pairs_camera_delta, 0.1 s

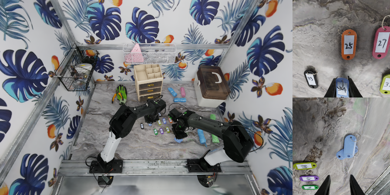R 209 266 845, -5 66 75, 29 73 -62, 32. L 26 183 948, -13 50 85, 97 -12 22, 20. Camera 892, 0 -62 -79

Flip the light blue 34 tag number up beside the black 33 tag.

R: position x=+17 y=+13 z=-1 rotation rx=-2.4 ry=+5.0 rz=-0.2 grip=+1 | L: position x=-14 y=+14 z=+6 rotation rx=-1.7 ry=-3.4 rz=+1.9 grip=-7
